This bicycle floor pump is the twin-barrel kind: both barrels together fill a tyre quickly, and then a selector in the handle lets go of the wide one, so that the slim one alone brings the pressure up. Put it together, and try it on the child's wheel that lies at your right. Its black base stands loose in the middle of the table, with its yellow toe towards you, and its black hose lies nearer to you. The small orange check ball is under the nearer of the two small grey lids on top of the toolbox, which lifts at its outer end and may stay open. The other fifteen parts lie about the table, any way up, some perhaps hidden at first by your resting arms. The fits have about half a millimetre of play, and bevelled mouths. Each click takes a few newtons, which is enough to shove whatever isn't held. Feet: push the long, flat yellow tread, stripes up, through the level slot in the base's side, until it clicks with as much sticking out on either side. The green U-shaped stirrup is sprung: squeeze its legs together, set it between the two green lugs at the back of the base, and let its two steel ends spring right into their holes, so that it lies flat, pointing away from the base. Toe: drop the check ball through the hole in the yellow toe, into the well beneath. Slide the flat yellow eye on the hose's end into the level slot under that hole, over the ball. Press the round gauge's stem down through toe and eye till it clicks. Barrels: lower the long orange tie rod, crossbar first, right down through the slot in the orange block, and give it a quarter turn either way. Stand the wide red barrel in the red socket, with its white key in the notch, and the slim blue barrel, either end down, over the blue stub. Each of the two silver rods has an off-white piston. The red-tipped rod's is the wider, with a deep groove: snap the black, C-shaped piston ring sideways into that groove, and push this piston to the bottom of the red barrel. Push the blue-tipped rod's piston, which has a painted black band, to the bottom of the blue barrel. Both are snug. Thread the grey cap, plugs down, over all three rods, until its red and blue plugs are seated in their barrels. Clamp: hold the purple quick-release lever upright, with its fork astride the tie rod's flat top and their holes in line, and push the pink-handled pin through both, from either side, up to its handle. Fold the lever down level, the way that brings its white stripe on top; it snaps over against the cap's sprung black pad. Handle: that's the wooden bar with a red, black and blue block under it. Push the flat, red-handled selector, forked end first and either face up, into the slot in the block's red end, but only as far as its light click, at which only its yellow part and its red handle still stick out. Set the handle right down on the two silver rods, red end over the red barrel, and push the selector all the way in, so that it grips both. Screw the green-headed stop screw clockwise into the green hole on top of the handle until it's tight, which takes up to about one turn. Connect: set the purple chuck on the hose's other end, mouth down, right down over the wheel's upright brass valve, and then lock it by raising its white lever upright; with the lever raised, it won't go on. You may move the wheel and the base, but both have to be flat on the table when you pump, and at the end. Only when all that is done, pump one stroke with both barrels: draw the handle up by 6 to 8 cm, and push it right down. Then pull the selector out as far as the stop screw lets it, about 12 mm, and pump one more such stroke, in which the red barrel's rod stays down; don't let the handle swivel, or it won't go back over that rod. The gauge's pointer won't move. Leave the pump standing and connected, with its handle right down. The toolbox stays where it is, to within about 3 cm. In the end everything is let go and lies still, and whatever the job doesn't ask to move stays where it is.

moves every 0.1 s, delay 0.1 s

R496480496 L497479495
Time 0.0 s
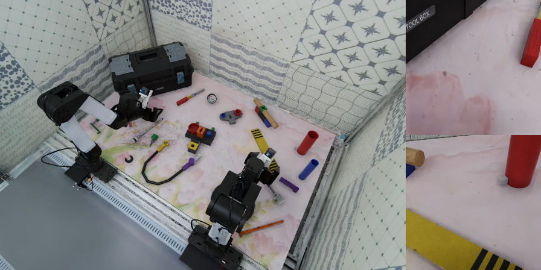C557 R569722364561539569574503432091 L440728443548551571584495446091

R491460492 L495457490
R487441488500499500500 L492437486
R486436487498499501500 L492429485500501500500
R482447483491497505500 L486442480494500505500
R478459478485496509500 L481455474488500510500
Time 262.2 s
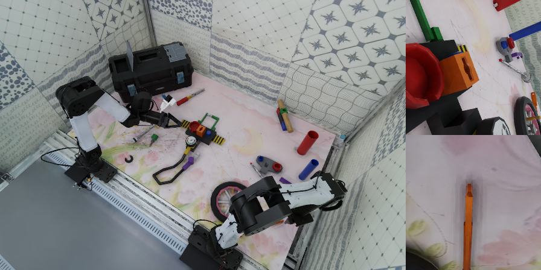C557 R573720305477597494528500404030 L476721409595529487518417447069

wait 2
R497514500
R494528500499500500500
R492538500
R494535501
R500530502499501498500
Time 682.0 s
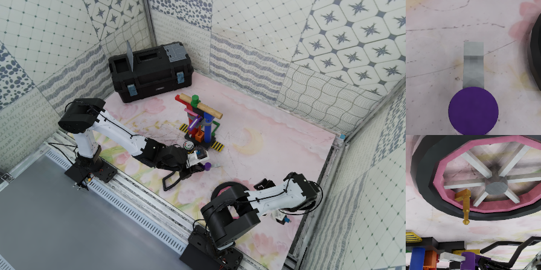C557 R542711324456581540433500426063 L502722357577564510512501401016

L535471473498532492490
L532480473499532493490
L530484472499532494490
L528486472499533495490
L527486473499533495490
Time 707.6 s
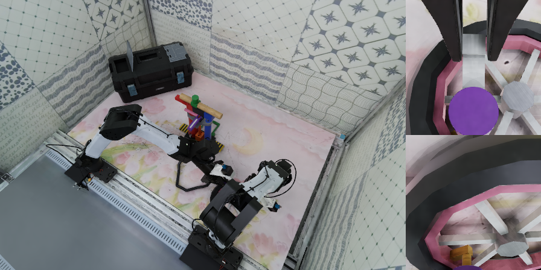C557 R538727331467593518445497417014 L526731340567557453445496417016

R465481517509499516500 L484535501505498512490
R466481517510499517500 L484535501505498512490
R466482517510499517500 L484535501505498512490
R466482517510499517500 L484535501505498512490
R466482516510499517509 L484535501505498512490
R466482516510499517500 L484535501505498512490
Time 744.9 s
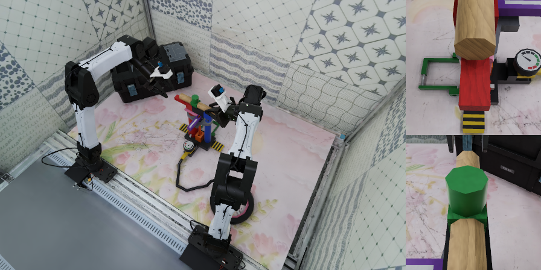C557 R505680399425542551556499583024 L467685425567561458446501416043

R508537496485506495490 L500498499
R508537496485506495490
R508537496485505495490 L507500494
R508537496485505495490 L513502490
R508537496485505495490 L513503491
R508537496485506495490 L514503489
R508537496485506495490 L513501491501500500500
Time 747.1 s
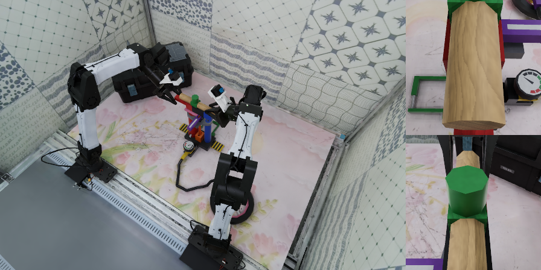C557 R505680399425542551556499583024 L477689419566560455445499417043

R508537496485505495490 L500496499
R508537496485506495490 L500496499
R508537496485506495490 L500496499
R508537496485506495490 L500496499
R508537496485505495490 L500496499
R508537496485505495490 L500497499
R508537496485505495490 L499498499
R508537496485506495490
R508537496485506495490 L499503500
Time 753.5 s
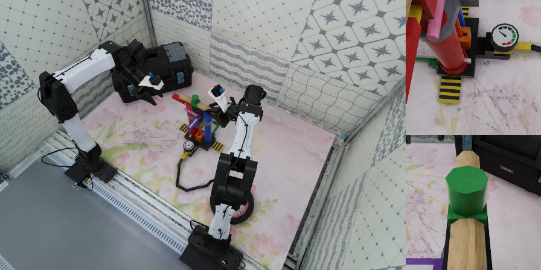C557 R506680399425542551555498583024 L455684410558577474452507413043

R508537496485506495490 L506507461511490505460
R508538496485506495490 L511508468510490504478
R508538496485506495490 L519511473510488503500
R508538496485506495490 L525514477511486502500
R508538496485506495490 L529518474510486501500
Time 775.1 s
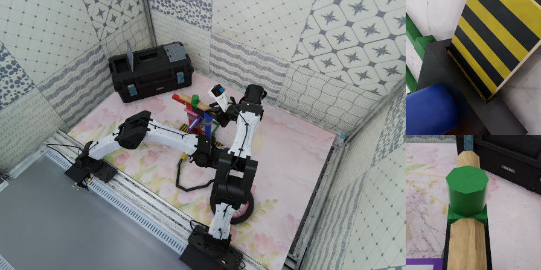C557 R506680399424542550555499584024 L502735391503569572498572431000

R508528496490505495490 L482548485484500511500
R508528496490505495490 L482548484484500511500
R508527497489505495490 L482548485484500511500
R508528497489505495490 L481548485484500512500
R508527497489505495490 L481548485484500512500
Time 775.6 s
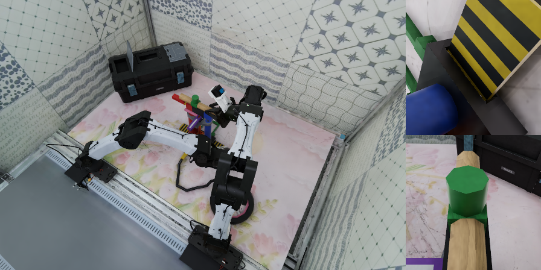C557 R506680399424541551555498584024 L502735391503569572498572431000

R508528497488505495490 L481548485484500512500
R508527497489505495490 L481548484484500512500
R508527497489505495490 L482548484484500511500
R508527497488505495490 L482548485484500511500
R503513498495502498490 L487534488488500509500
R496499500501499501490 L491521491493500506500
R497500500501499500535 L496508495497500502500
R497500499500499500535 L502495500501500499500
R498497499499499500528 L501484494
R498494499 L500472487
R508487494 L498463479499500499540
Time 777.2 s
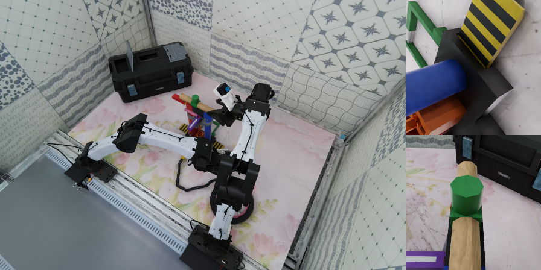C557 R511672395424540552554495584057 L500726382505570572498572430049

R519488480496502500500 L493467463487502479500
R524494474493506500500 L494473461485503477500
R519497477493505500500 L495481470487502482500
R519496471494509498500 L498483474487502481500
R518496464494512495500 L500484477486502480500
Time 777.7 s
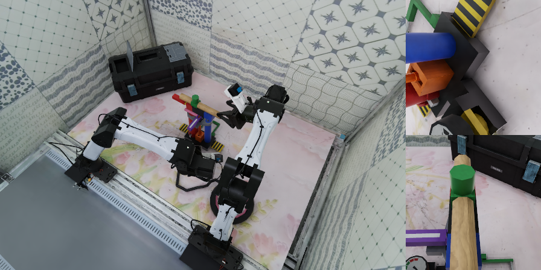C557 R520669389427541555560498580057 L496717370521574564508564423049

R518497462494513494500 L497486479486502481500
R523499462493516493500 L498482478485503479500
R526504463491518494500 L501480478485504477500
R525510466489517495500 L500482480486504479500
R517509478491512496500 L501482480485505477500
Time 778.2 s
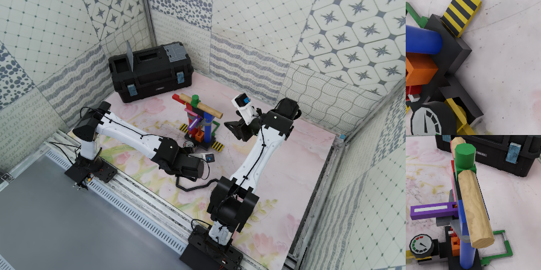C557 R527666375440547565572495569057 L490716366536575555516553417049

R509507488492507498500 L501482479483505475500
R505509494492504499500 L498482480482506473500
R503508495493504500500 L500479479481506471500
R503508495494503500500 L502478479480507469500
R503507496494503500500 L503477479480507468500
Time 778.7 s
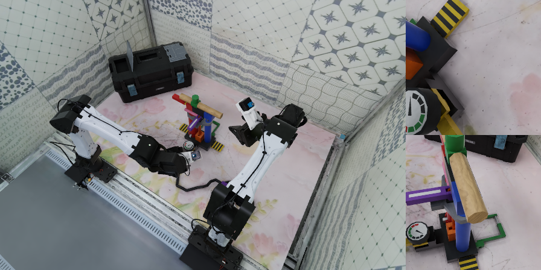C557 R529667372444549567575495566057 L484715363555572543523536410049

R503506496494503500500 L504477480481507470500
R503506496494503500500 L506475480483507472500
R503506496495503500500 L508474480484507474500
R503506496495503499500 L507475482486507476500
R503506496495503499500 L505476483486507477500
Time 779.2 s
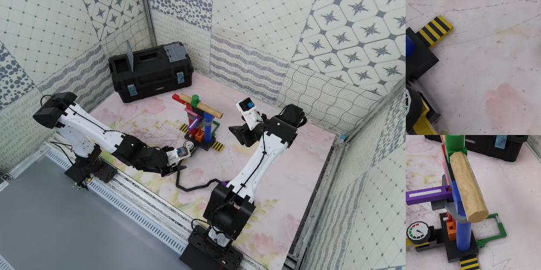C557 R529667372444549567575496566057 L481714360572562530526517405049

R503505496495503499500 L503476484487507478500
R503505496495503499500 L503476484488506479500
R503505496495503499500 L506476486490505483500
R503505496495503499500 L508477487492505486500
R503505496495503500500 L507479489494505489500
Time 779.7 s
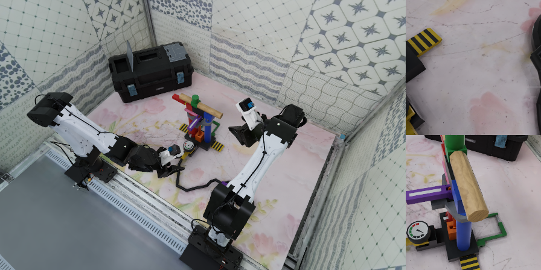C557 R530667372445550567575496566057 L481712358581553524525506403049

R502504496495502500500 L505482490495505491500
R501502497497502500500 L504484491495504492500
R501502498 L503485492496504493500
R501501498 L503485492496504493500
L503485492496504493500
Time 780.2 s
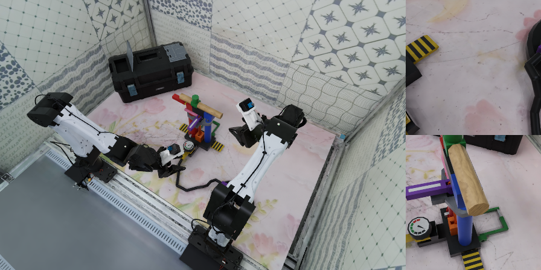C557 R530668372445551566576498565057 L481711358582552524525504403049

L503485492496504493500
L503485492496504493500
L503485492496504493500
L503485492496504493500
L502487493497504494500
L502491494498503496500
L501497496
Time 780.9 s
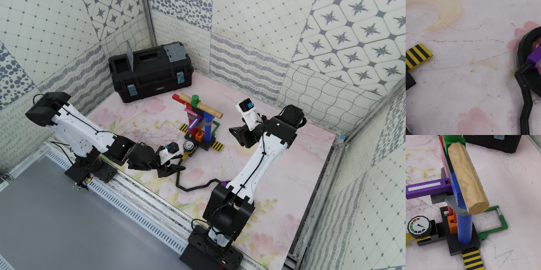C557 R530668371446552566577498564057 L482708356585548520523500403049

L500500498
hold
hold
hold
hold
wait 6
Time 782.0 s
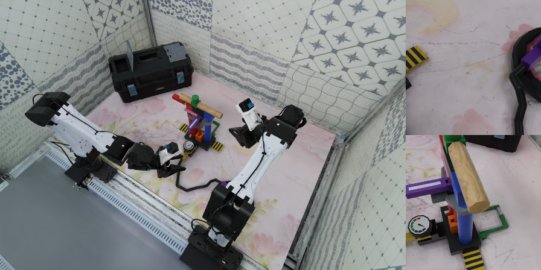C557 R530668371446552566577498564057 L482708356586548519522499402049

hold
hold
hold
hold
hold
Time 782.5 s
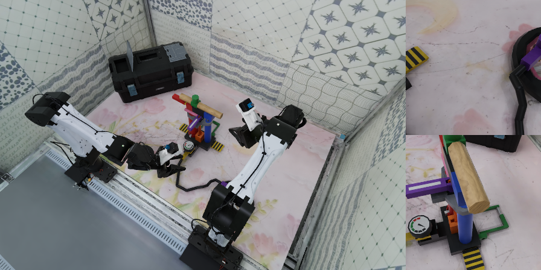C557 R530668371446552566577498564057 L482708356586548519522500402049

done
